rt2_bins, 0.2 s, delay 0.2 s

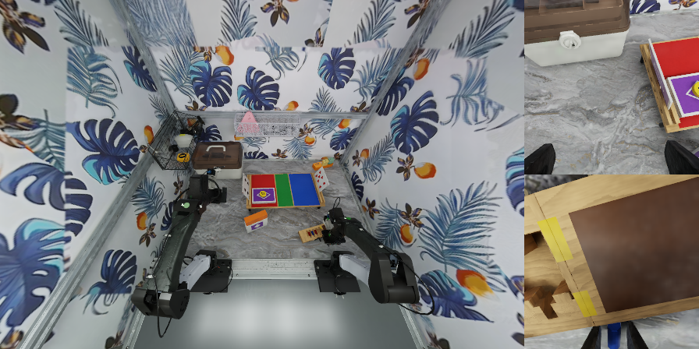R 127 -306 15, 0 -1 -100, 4 -100 1, 22. L 285 278 270, 73 -7 -68, -10 -100 0, 89. Camera -122 62 899, 63 0 -78, 0 -100 1

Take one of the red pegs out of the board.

0 122 129 145 128 135 127 193 128 128 128 128 128 128 5
